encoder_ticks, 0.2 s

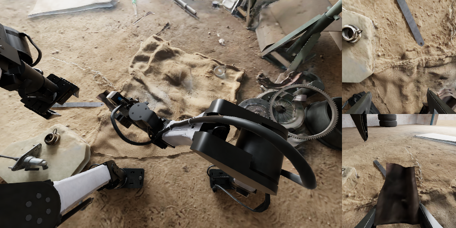R joints 62 116 52 53 4 1, 263 238 147, 52 83 -19, 85 -53 0, 51. L joints 26 81 78 -77 -8 -35, 231 370 220, 11 21 -97, 88 -47 0, 72. Camera 48 21 589, 38 1 -93, 1 -100 0
2753,3371,2640,2650,2096,2057,51,2345,2965,2933,1177,1960,1653,72

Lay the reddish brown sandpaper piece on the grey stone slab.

2753,3371,2640,2650,2096,2057,41,2192,3063,3062,1134,1925,1519,78
